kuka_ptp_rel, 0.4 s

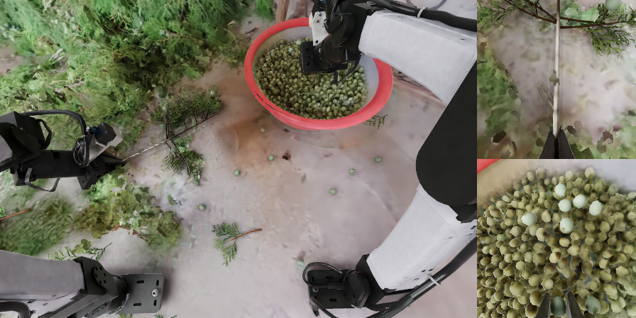R joints 6 114 91 -35 2 1, 504 -198 127, 54 4 -84, 9 -100 1, 13. L joints 29 99 47 -36 40 86, 286 287 32, 34 -55 -77, -84 -54 2, 3. Camera 50 -6 567, 41 -1 -91, -2 -100 0

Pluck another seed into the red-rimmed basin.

R: PTP_REL {A1 -0.07, A2 0.11, A3 0.22, A4 -0.11, A5 -0.07, A6 -0.09}
R: GRIP(10.9)
L: PTP_REL {A1 0.00, A2 0.00, A3 0.01, A4 0.00, A5 -0.01, A6 0.10}
L: GRIP(0.0)
